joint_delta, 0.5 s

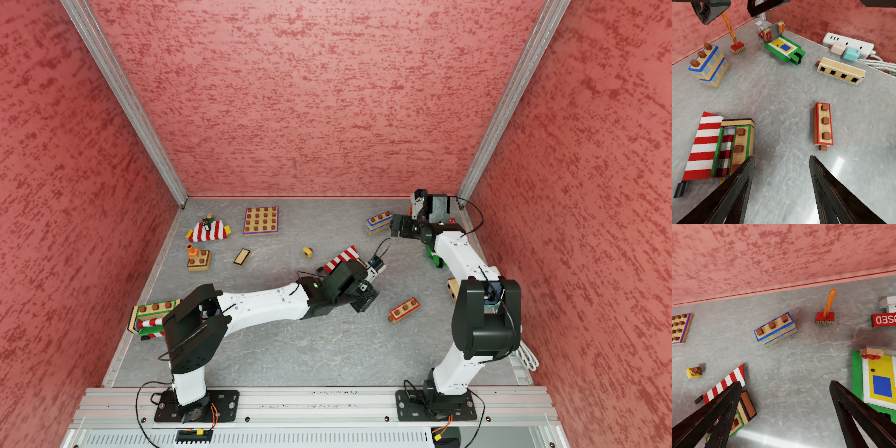R joints 0 98 75 -22 -12 6, 474 -271 157, 69 20 -70, 6 -97 -22, 91. L joints -61 109 75 -7 -6 -5, 276 -143 126, 47 -61 -64, -79 -61 -1, 57. Camera -122 -36 893, 63 -1 -77, -1 -100 1

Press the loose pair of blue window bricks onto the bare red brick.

R501573527595438379501 L573431558349516498501
